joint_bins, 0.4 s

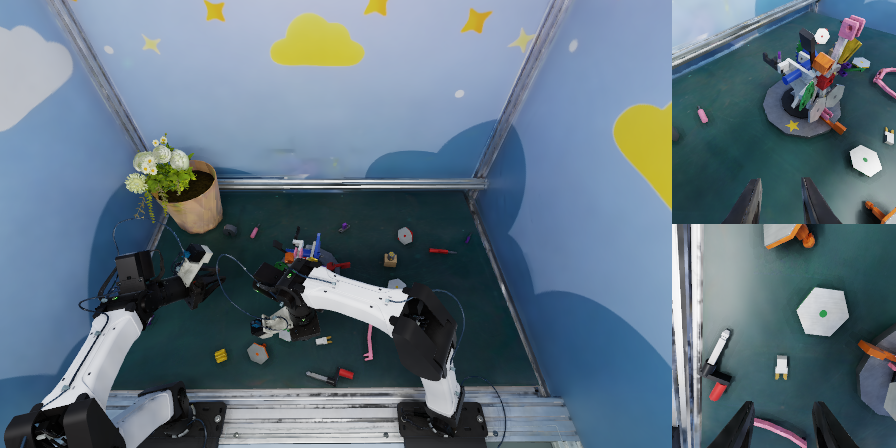R joints 62 111 93 -71 0 -43, 178 21 119, 2 2 -100, 97 24 2, 39. L joints 13 61 38 -25 50 39, 286 237 190, 60 -65 -47, -74 -68 1, 30. Camera -122 -54 889, 63 0 -77, 0 -100 0

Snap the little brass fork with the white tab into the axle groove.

126 133 113 141 129 128 102 128 128 128 128 127 129 81
